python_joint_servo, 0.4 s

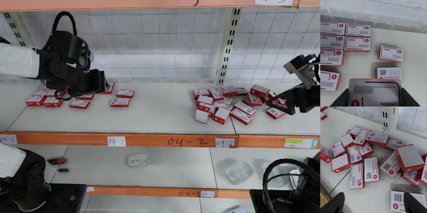R joints -33 82 40 -32 -52 -58, 284 -335 90, 57 58 -59, 60 -78 -18, 80. L joints -13 73 36 -10 0 -17, 331 237 94, 66 -15 -74, 0 -98 20, 64. Camera -178 -6 473, 74 5 -67, 4 -100 -3
right.servo_j([-0.578, 1.429, 0.695, -0.567, -0.915, -1.012])
right.gripper.move(0.080)
left.servo_j([-0.223, 1.274, 0.633, -0.183, -0.004, -0.294])
left.gripper.move(0.064)

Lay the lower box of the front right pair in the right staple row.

right.servo_j([-0.697, 1.521, 0.844, -0.677, -0.650, -1.112])
right.gripper.move(0.083)
left.servo_j([-0.199, 1.470, 0.670, -0.057, -0.132, -0.134])
left.gripper.move(0.051)
